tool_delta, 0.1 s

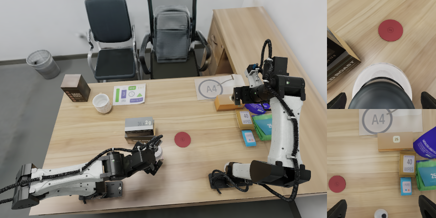R 327 602 410, -5 88 46, 100 2 7, 94. L -60 763 221, 43 75 50, 75 1 -66, 93. Camera 919, -2 86 51, 100 2 0

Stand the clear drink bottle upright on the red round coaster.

R500500500 L502503513499501500501
